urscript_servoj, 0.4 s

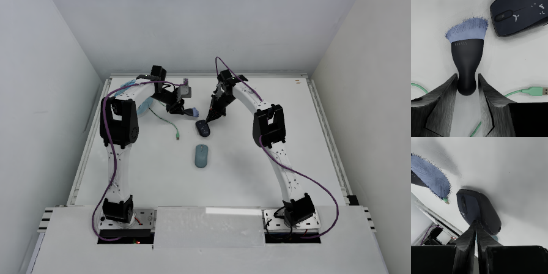R joints 21 158 143 -65 -37 35, 438 7 40, -10 61 -78, -17 -79 -59, 0. L joints -10 136 111 -48 45 70, 483 122 58, 7 -73 -68, -100 -7 -3, 25. Camera -110 13 856, 49 0 -87, 0 -100 0
servoj([0.3647, 2.7490, 2.5014, -1.1287, -0.6526, 0.6025]) # right
rq_move(255) # right
servoj([-0.1830, 2.3755, 1.9302, -0.8377, 0.7874, 1.2242]) # left
rq_move(185) # left

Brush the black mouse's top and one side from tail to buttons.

servoj([0.3745, 2.7817, 2.4860, -1.1376, -0.5841, 0.5932]) # right
servoj([-0.1739, 2.3801, 1.9340, -0.8803, 0.8161, 1.2442]) # left
rq_move(255) # left
